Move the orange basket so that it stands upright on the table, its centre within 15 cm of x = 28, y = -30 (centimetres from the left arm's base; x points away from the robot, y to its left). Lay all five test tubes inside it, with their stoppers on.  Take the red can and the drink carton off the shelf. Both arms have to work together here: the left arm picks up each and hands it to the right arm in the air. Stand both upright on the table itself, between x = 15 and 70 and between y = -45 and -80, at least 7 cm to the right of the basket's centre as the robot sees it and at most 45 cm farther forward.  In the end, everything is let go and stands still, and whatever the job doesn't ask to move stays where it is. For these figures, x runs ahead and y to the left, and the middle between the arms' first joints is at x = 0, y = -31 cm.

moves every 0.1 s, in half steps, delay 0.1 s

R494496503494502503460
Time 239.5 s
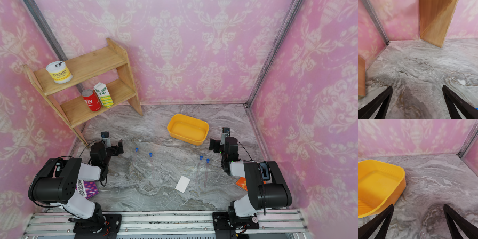C551 R560699377496544589600505502095 L408700377494536593600504505095

R489490504489506506460
R474478513476514513465
R461458521467522518485
R448456526452534525493
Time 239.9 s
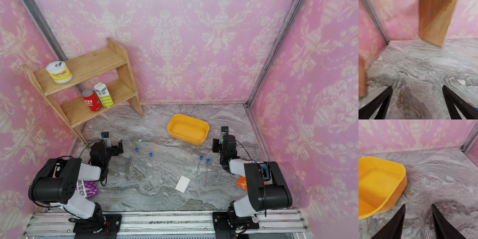C551 R555697380495553585600509500042 L408700377494536593600504505095

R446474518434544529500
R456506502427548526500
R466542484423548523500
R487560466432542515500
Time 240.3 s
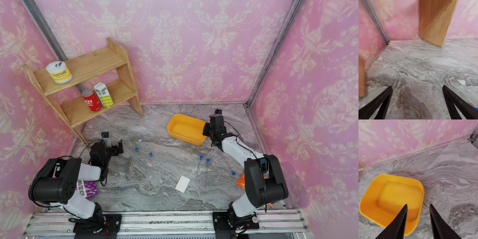C551 R543688389498570571595523481042 L408700377494536593600504505095

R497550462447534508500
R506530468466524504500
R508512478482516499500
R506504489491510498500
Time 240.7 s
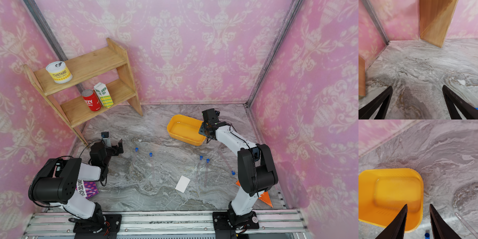C551 R542694385501583555591521465042 L408700377494536593600504505095

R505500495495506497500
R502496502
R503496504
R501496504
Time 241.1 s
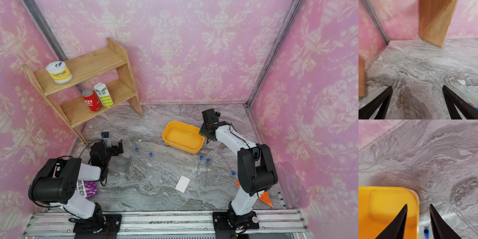C551 R543694384503585553590520462042 L408700377494536593600504505095

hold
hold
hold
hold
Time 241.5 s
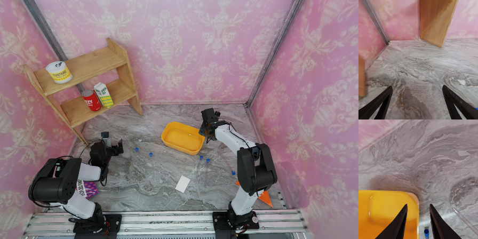C551 R543694384504585552590519462042 L408700377494536593600504505095

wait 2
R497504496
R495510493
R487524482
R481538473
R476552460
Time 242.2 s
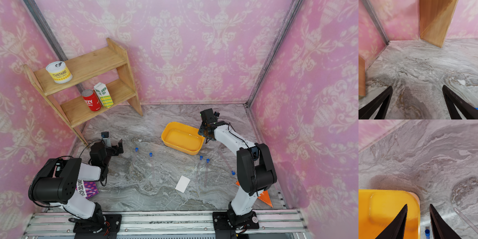C551 R541695383504585552591519462042 L408700377494536593600504505095

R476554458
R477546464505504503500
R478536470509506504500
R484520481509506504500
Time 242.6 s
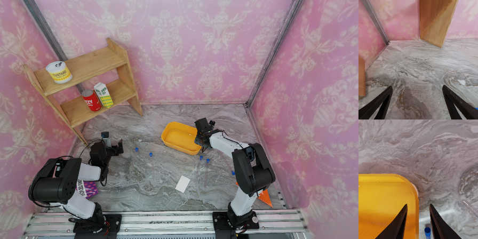C551 R537706375505587549591516462042 L408700377494536593600504505095

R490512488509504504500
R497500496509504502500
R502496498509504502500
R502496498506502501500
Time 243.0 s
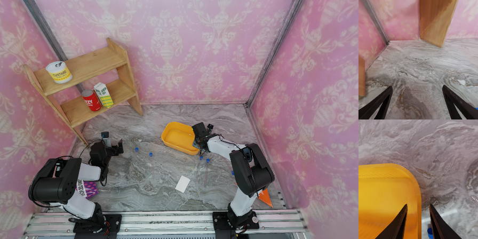C551 R535708374505586551590518461042 L408700377494536593600504505095

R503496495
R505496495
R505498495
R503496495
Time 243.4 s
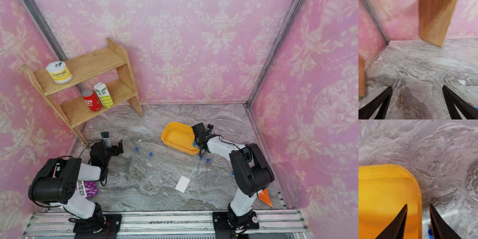C551 R535709373505586551590518461042 L408700377494536593600504505095

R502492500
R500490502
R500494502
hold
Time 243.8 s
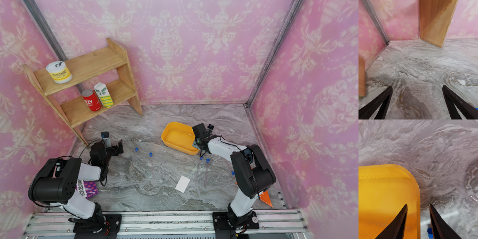C551 R535708373505585553590519461042 L408700377494536593600504505095

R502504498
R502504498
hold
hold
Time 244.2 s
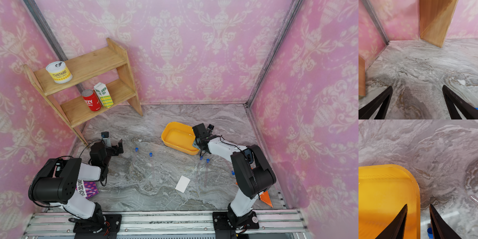C551 R535708373505585553590519461042 L408700377494536593600504505095

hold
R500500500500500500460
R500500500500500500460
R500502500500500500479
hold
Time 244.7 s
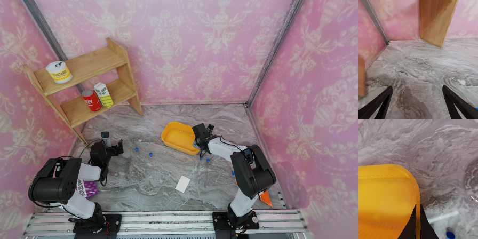C551 R535708373505585553590519461004 L408700377494536593600504505095

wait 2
R498494498
R495488497
R483480485500506500496
R471470473498510502496
R449466457500518502496
R438462449501526504496
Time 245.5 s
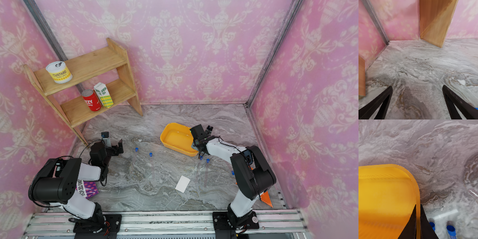C551 R533707369507586551590517459004 L408700377494536593600504505095

R436472449503532504496
R441482454505536505496
R464496470507534505496
R478510482504530501496
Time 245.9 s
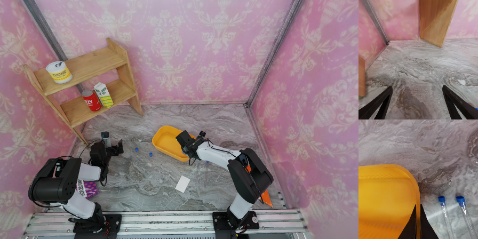C551 R521705360510586550586518452004 L408700377494536593600504505095

R493516495504522499496
R498512502504516499496
R498502509504510499496
R497500507504506499496
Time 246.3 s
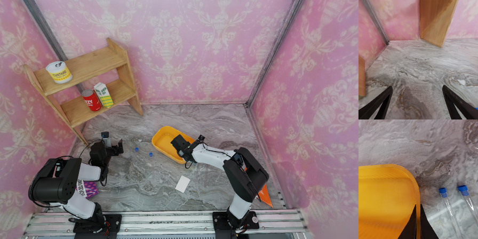C551 R519708357514586549581519444004 L408700377494536593600504505095

R495500507
R495500507
R497500507
R498500509
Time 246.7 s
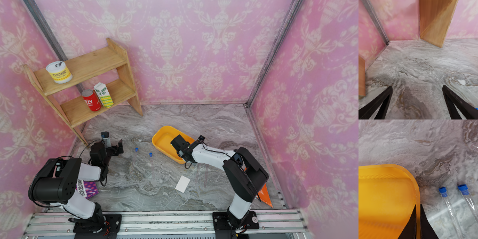C551 R519708357514586550580519444004 L408700377494536593600504505095

R498500509
R495498507
R497498505
R496498503
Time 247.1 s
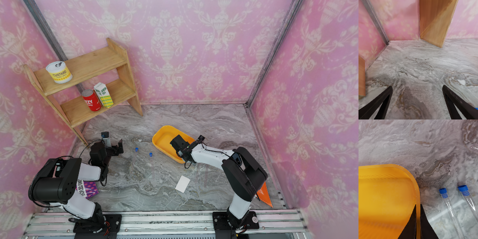C551 R519708358516585550580519443004 L408700377494536593600504505095

hold
hold
hold
hold
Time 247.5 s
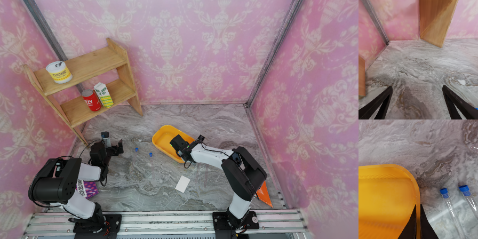C551 R519708358516585550580519443004 L408700377494536593600504505095

hold
R500498500500500500530 L511498494494500499460
R500500500500500500530 L524496487489498498460
R500492498500500500521 L556486471475496497460
R502488491 L578476459464492494478
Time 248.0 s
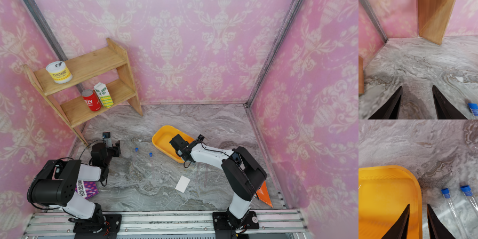C551 R518707359515585551579521443032 L410701375495540592600505504052

R503468483 L603472442448486491487
R503448475495498497500 L610484425431478490500
R514432457487490494500 L612510402415474491500
R526424444480482493500 L601532386407470495500
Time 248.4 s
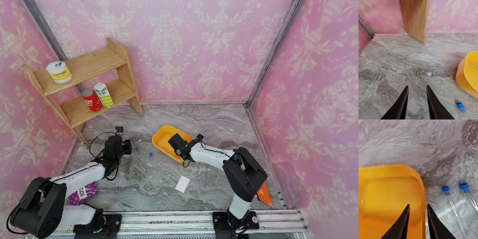C551 R517702358514585551580521444033 L437690370502559581600497500034

R545454424468470490500 L591556375404468500500
R556490410453458486500 L586572374405468502500
R560530407446450486500 L572574383415470504500
R564558409444448486500 L564566396427472501500
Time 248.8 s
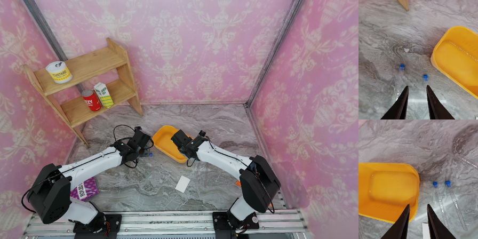C551 R520693351510588546586515452033 L456695358499584554600496507034

R552564419453456488500 L542548419445476500500
R533554435464464494500 L529532438459480499500
R514532455476476500500 L510514457475486499500
R508518468484484503500 L501504473484490501500
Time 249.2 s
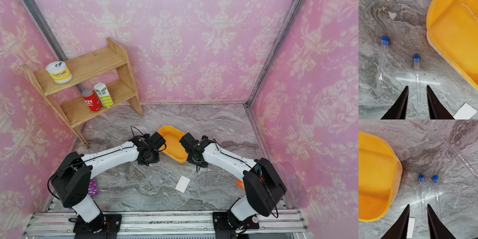C551 R527701343510595530594501466033 L465703348496595531599499516034

R506508477489490504500 L497498482490494502500
R508508478490494502500 L496496489493496503500
R508506480492494501500 L497498493494496503500
R510506480492496501500 L497498493496496503500
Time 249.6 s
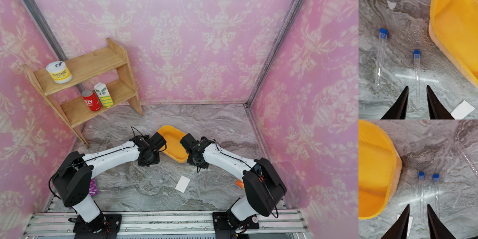C551 R527702342508596528595501470033 L465703346496596527598498519034

R509506482492496501500 L499498494
R508504486494498501500 L499500494
R504504491
R503504493
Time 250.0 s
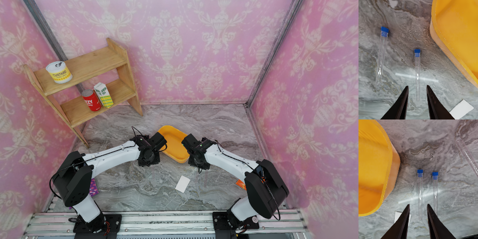C551 R528702340507596526596501471033 L465703345496596526598499520034

hold
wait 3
R500504502
R500510502
R500524502
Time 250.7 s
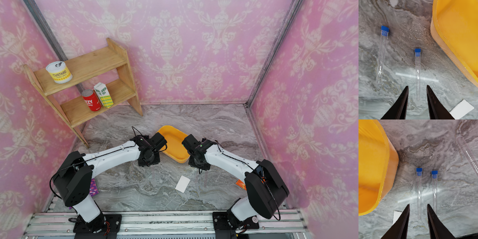C551 R529703339507597524596500472033 L465703345495597526598499520034

R501538504
R497550507
R496558511
R492556514
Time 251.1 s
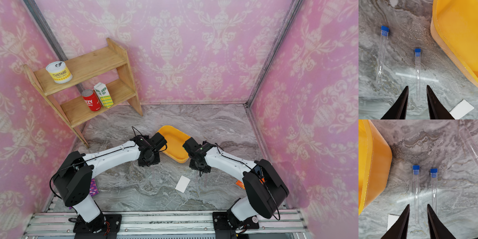C551 R530708338507597524596500471033 L465703345495597526598499520034

R491548516
R489532516
R491522516
R492516512
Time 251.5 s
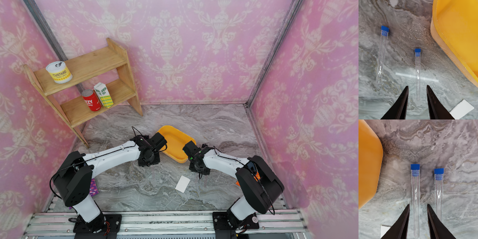C551 R529715338507597524596500471033 L465703345495597526598499520034

R494512509
R495512507
R497512507
R499510504
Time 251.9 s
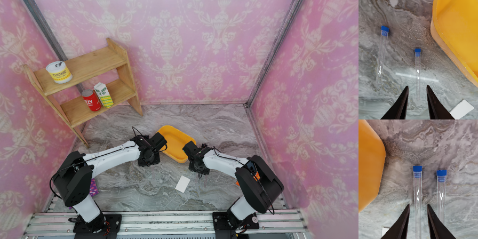C551 R529715339506597525596501471033 L465703345495597526598499520034

R499508504
R499504504
hold
hold
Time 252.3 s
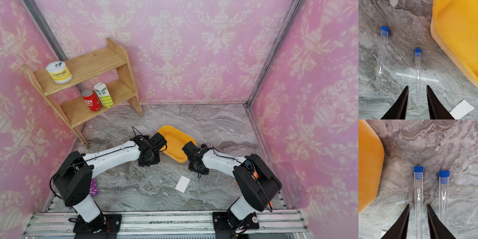C551 R529716339507597525596501471033 L465703345495597526598500520034

hold
hold
R500498500500500500473
R500498500500500500473
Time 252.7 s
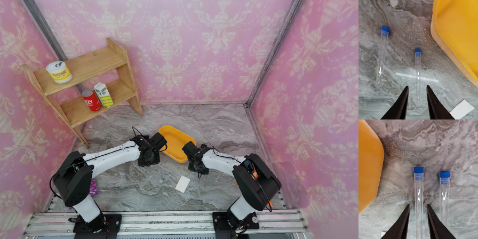C551 R529716339507597525596501471026 L465703345495597526598500520034

R500498500500500500487
R500498500500500500495
R500498500500500500495
R500498500500500500495
R500488500
R500478500
R500450500
